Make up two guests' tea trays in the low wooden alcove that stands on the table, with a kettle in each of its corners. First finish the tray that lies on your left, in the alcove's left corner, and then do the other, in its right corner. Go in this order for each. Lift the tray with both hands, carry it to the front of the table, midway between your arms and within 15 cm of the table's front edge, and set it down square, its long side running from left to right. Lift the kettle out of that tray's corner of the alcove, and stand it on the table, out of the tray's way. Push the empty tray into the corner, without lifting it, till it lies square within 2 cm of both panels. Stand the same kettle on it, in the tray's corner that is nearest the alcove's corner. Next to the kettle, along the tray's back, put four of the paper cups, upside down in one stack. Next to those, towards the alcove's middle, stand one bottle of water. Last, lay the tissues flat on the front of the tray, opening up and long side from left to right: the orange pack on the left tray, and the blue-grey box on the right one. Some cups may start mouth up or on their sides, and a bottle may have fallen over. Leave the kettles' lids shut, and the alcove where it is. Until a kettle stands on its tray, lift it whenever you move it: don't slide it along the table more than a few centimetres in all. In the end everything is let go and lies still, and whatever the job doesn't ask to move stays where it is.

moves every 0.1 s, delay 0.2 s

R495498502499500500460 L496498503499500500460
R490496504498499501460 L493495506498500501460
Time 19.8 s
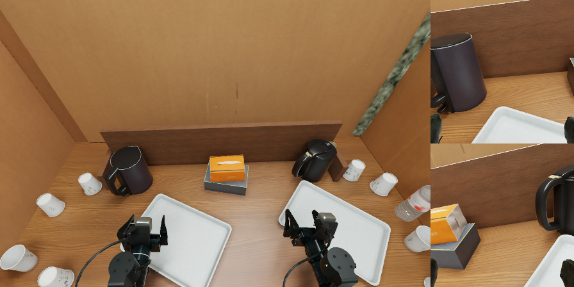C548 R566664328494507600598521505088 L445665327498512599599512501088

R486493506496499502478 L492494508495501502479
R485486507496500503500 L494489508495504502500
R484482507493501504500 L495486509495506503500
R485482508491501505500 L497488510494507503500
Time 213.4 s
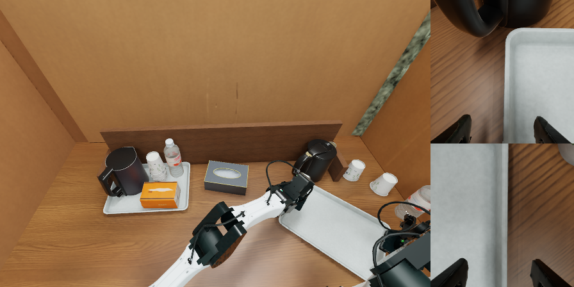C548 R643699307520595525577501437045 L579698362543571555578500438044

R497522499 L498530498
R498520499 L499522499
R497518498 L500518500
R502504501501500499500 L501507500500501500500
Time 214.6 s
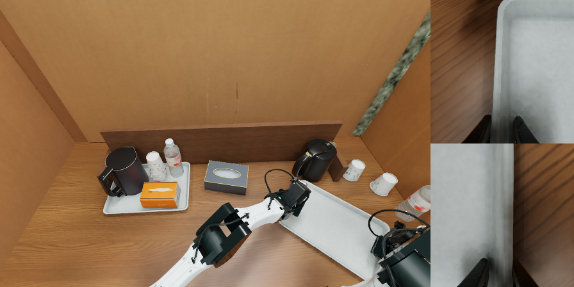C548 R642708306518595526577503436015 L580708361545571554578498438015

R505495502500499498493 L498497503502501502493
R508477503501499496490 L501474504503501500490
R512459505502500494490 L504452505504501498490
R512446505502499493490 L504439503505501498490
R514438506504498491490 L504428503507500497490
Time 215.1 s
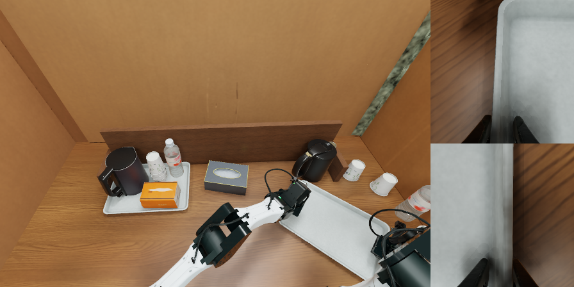C548 R641706306516596524577504436014 L580707361544573552578497438015

R515442500505496491490 L497434492508497499490
R515450493505494491490 L492448479508496500490
R514464495504494491490 L492462480507496501490
R514470492504493491490 L490468475507495501490
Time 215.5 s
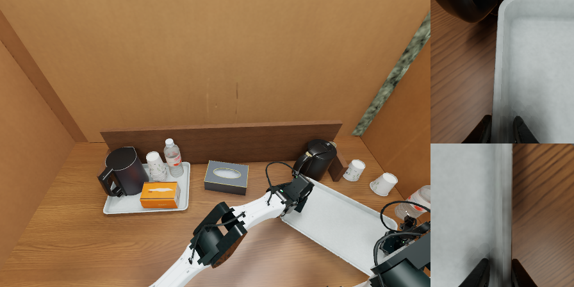C548 R641694304515596524578504437014 L579696358544574551579495439015

R515471491504492491490 L488469471507494501490
R513469487504490490490 L484467464507492501490
R513468488505489489490 L484465463508492501490
R501475491505489491490 L478467466508491501490
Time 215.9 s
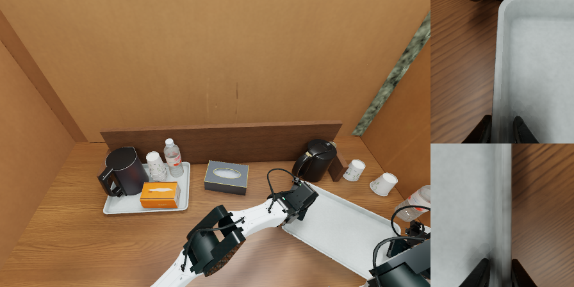C548 R641692298512596525581505442013 L575695348540575553583495444015

R489482494504489493490 L472470470508491500490
R480484503504488493490 L464472477508491500490
R473487510503487494490 L460474482508492501490
R473488514503488494490 L457475489508491502490
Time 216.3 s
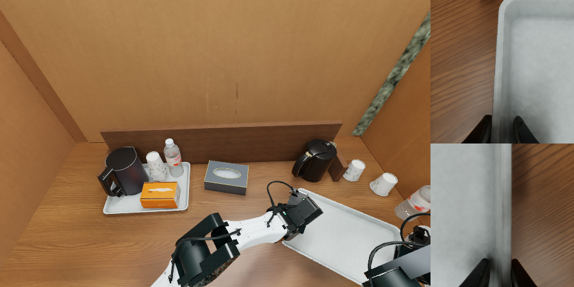C548 R637690294510596527586505449013 L567692337535574558588495453015

R472489518503489494490 L455476496507491502490
R481490514503492495490 L468478499507494502490
R480491515502493495490 L467479502507494501490
R476492517502492495490 L462481504507493501490
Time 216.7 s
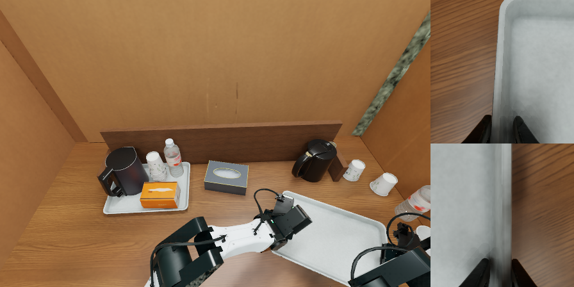C548 R628689297508596528591505458014 L554690334528574561592496461015

R480494514502494495490 L467482505507495502490
R478494515502494495490 L466482505506495502490
R475494518502493495490 L461483505506494502490
R468495521502491495490 L454483504506493502490
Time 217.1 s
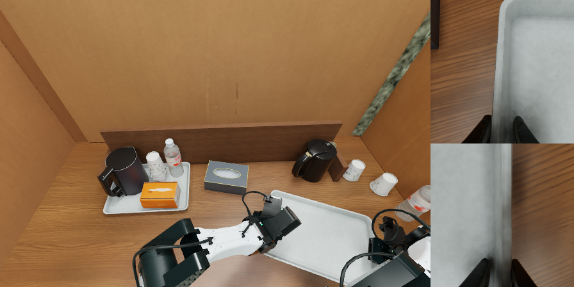C548 R621688302506595529593505464014 L544689334525573563594496467015

R468494522502491495490 L453484504506493502490
R467495520502492495490 L453485503506493502490
R468496518502492494490 L454487501505494502490
R467498516502493495490 L455488500505495503490
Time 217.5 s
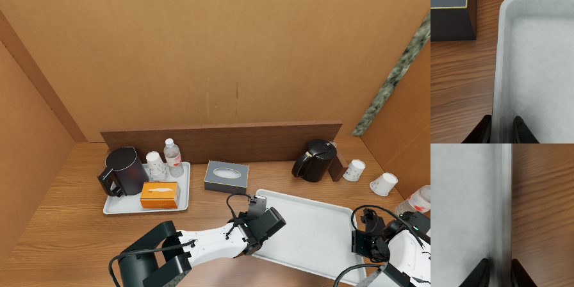C548 R609687309503595531596505473014 L530689334519573566597496476015

R468498515502493494490 L455489499505495503490
R469498513502493494490 L456490497505495503490
R469499511502494494490 L457491496505495503490
R470500509502494494490 L458493495505496503490
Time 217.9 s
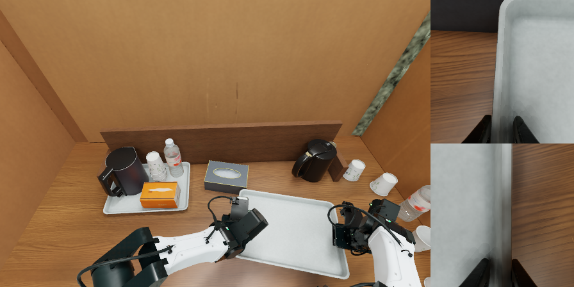C548 R596688315501595531598506481014 L515688333513573568599497484015

R471501506502495494490 L459494494504496503490
R472501503502496494490 L460495492504497503490
R472502502502496494490 L460495491504497503490
R473503501502496494490 L460497489503497504490
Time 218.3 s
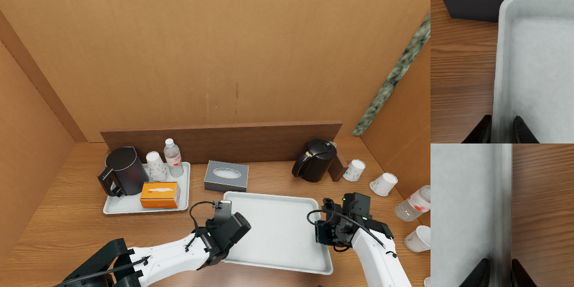C548 R584688317499595532599505488014 L502689330509572569600497491015

R474504499502496494490 L461498488503498505490
R475505497502497494490 L462499487503498504490
R476505496502497494490 L463499487503498504490
R477505495502497494490 L464500486502499504490
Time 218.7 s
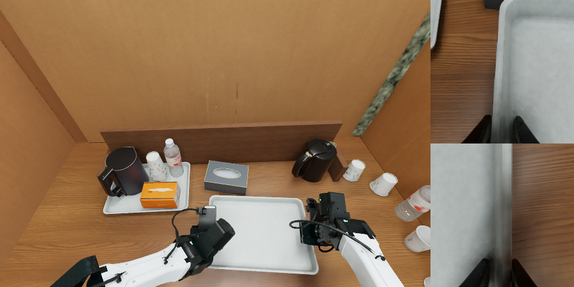C548 R573689318497595532600505493014 L490690326505572570600496497015

R478506494502497494490 L465501486502499505490
R479508493501498494490 L467502486502500505490
R480511493500498494490 L468503486502501505490
R480514492499498493490 L468505487501501505490
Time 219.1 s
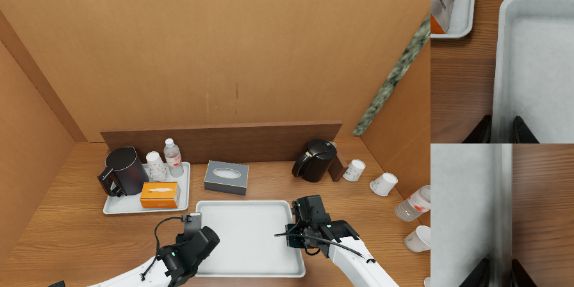C548 R563690316496595532600505497014 L480691321502572570600496501015

R481518491497498492490 L468506487501501505490
R482519489498499492490 L468509487501502505490
R483520488499500492490 L469509488502502505490
R492525489500501492490 L478515493502504506490
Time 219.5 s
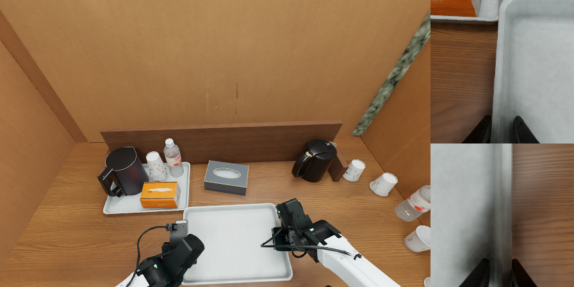C548 R551693315495595531600505502014 L468695316499572569600496506015

R501530491500501492490 L486522497501504507490
R509532492499502492490 L493524499500505507490
R511529493499502492490 L495522499499505507490
R512521494500501492490 L495514499500505507490
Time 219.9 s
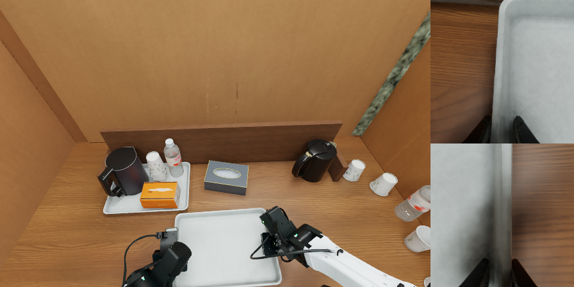C548 R546700313495595531600504503014 L463702313499572569600495506015

R512519495500501492490 L498507502502504507490
R512518497501501492490 L500503506503504506490
R513517497501501492490 L500501507503503505490
R512509499502501493490 L501496507504503504490
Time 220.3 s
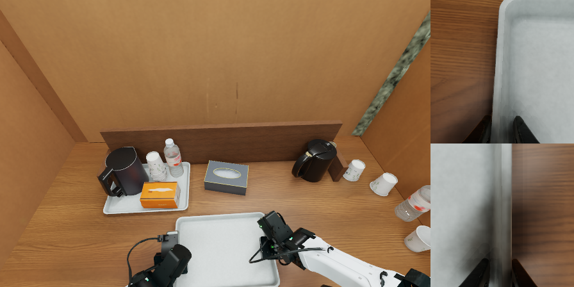C548 R545706313495596529600504502014 L462707313499573568600496506015

R511503500502500494490 L501494505504503503490
R509501501503500494490 L501493505504503503490
R508498503504500495490 L502492505505503503490
R508498503504500495490 L502493505505503503490
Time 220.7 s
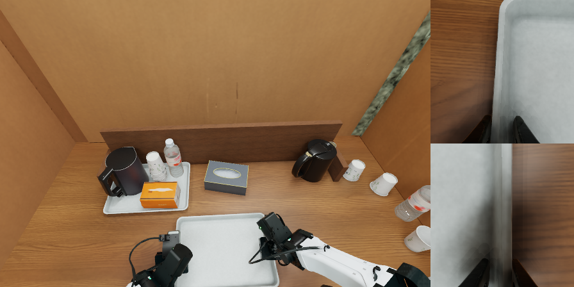C548 R546707313496595530600504502014 L462707314498573568600497506015

R508498503504500495540 L501494504505503503540
R508499503503500495540 L500495503504503503540
R506499501502500496527 L500496502503502501525
R502500499 L501498501
R500501498
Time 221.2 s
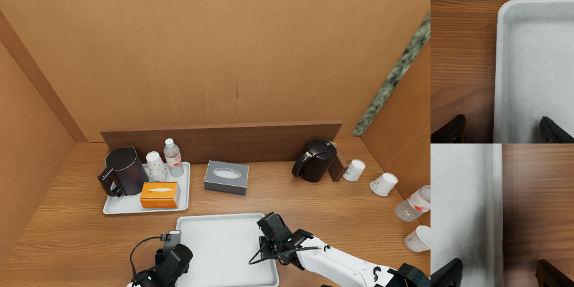C548 R548706314501594533600499502053 L462707315497571570600502502053

R499501497 L501499500501498497500
R499502497 L501499500501498497500
R499502497 L501499500501498497500
R499502497 L501499500501499497500
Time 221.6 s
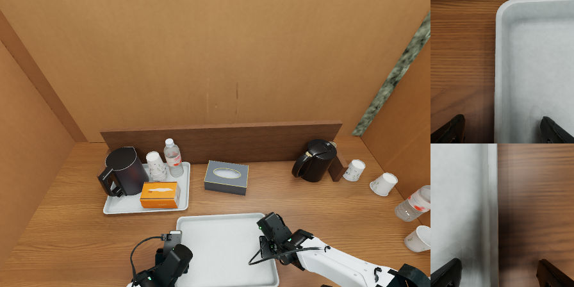C548 R548706315501594534600498502054 L462706315497571570600503501054

R499502497
R499502497
R499502497
R500502497
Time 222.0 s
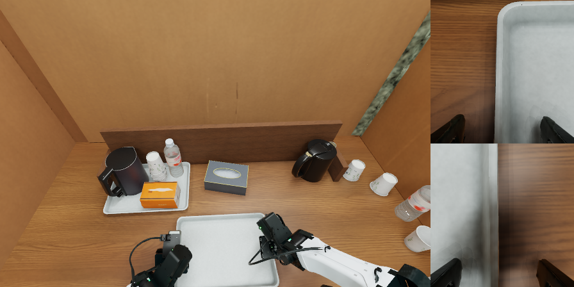C548 R548706314501594534600498502054 L462706315498570571600501502054

R500501498
hold
hold
hold
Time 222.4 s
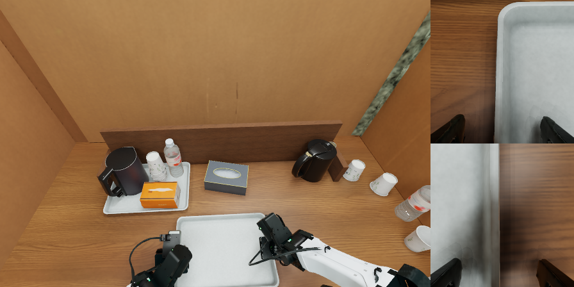C548 R548706314501594533600499502054 L462706315498570571600501502054

R498485504503501502500 L504492503502500498500
R496471508504501503500 L506483506503500497500
R493462511506500504500 L506480506503500497500
R490458515507500504500 L507477506503500497500
R498463519509499504500 L506476506503500498500
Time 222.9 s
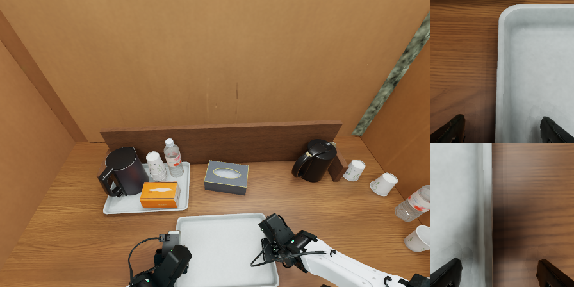C548 R549703312501595531600498502054 L462705315498570572600500503054

R505467522511498505500 L505476505
R514478523512496504500 L505475505
R518488521512494502500 L504473505502500498500
R519493522513492501488 L502471506
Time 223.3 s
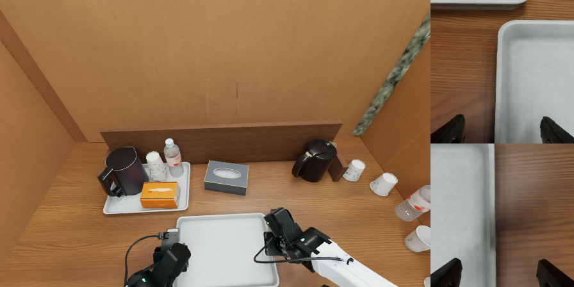C548 R550694315497592539600503501054 L462700315499569572600499503054

R520497518511490500488 L502469507501501497500
R517495520511489500493 L500469509500502497500
R515494520512489500500 L497469511500502498500
R514496519511489501500 L496471511500504499500
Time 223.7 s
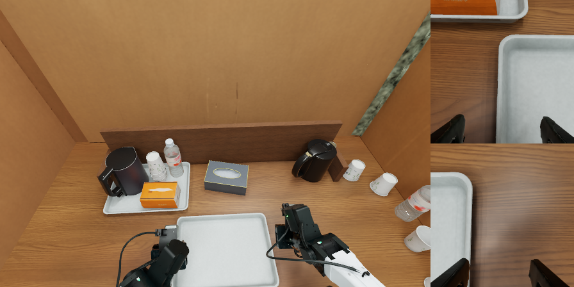C548 R558691324493584554600505505043 L462693316499570572600497504054

R515498518510489501500 L495472510500505500500
R514500518508488502500 L494472509500505500500
R513504517507488502500 L494471508501505500500
R513502518509488503500 L492470506502505500500
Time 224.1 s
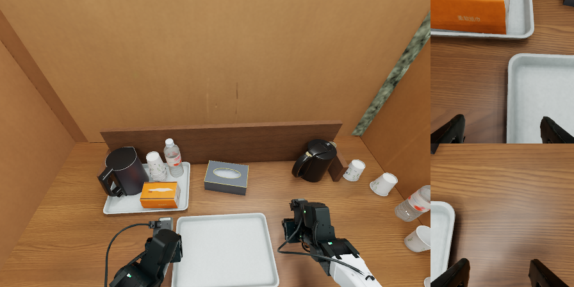C548 R564689330489577563599506509042 L459687318499570571600497505054

R513499519511488503500 L491469504502504501500
R513494522513488504500 L489470503502504501500
R513492523514488504500 L489471503502504501500
R514488525515488503500 L489478502501504502500
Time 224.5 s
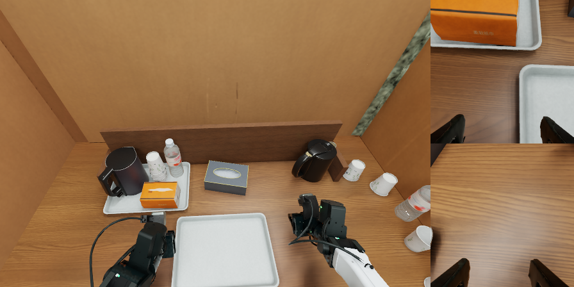C548 R573689338483568571598507517042 L453679319498570571600498505054

R515483527516488503500 L491483501500505502500
R516481528516488503500 L496488500500505501500
R517477531518489502500 L501488501501505501500
R518478530518489502500 L503488502502504500500
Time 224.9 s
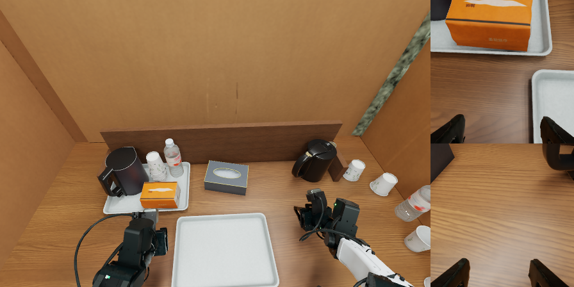C548 R579688345475557579597508525042 L449676319496571570600500506054

R518481527516490503500 L502488502502503500500
R518484526515490504500 L502489502
R518483526515491504500 L501489502
R518485524515491504500 L501491502
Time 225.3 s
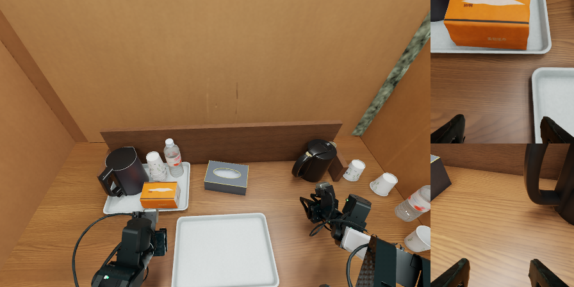C548 R586684353468542585594505532042 L449676319498571570600500503054

R518486523514492504500 L501495501
R516488522513492504500 L500498500
R515489522512493504500
R508492524509493505500
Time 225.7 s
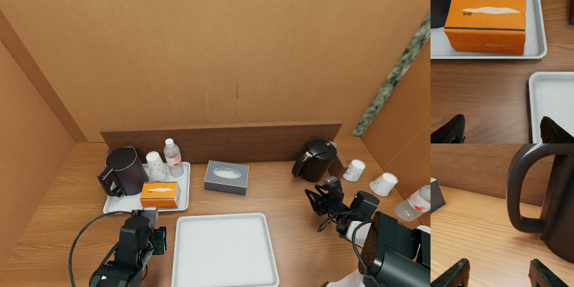C548 R591681360462528588592501539042 L449673320499570571600500502054

R502495524506494505500
R498497522504495504500
R498497516502497503500
R496499514501498502500
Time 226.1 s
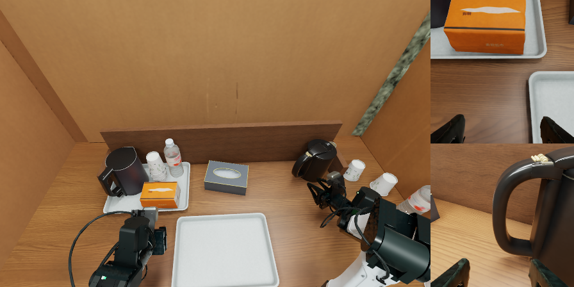C548 R593680366458520588590500543042 L449674320499570571600500502054

R497499514
R498500516
R500500516
R501500516
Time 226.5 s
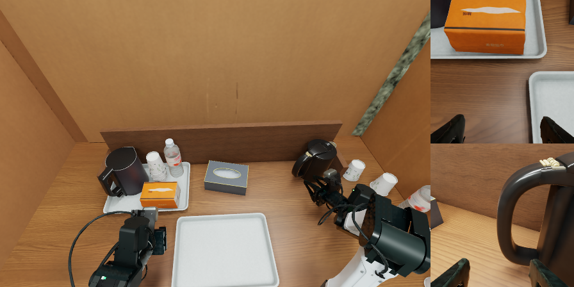C548 R590680369454519587589502546042 L449673320499570571600500502054

R502500516
R502501515
R504500513
R505500511
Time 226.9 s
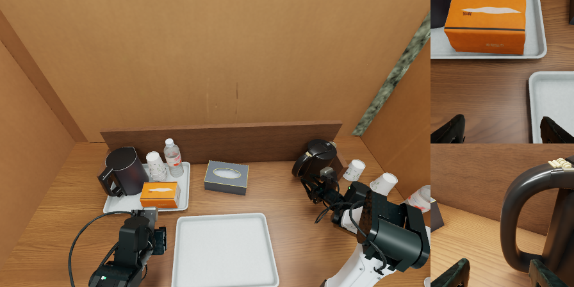C548 R589681371454519587588502547042 L449673320499570571600500502054

R507499510
R506499510
R506498509
R506499509
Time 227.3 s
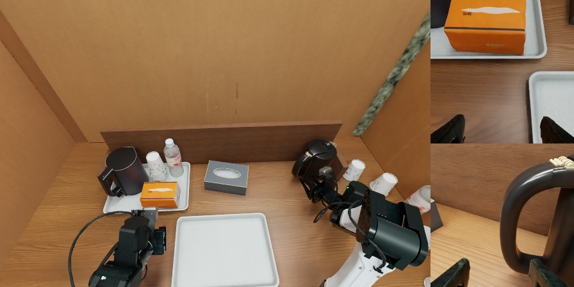C548 R588681372454519587588502547042 L449673320499570571600500502054

R505499507
R503500504
R501500502
hold
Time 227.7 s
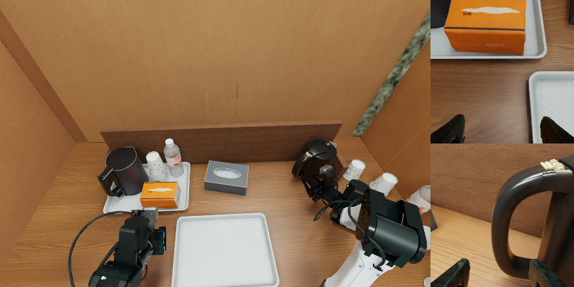C548 R590681374455519587589501546042 L449673320499570571600500502054

hold
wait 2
R495503510499499501500
R490506520499497501500
R486507526
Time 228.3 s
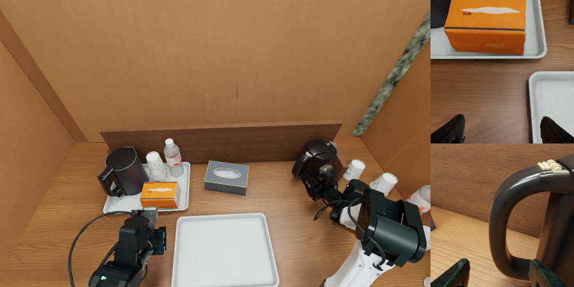C548 R590681374455518587589501545042 L449673320499570571600500502054

R486507526
R488505522
R491504520
R498502510
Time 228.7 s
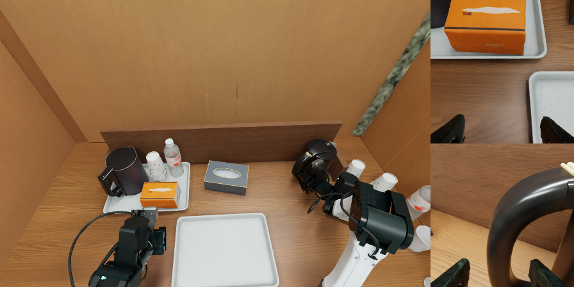C548 R584683384451518585587502549042 L449673320499570571600500502054

R502500503500502500500
R504499499
R503500499
R503500498
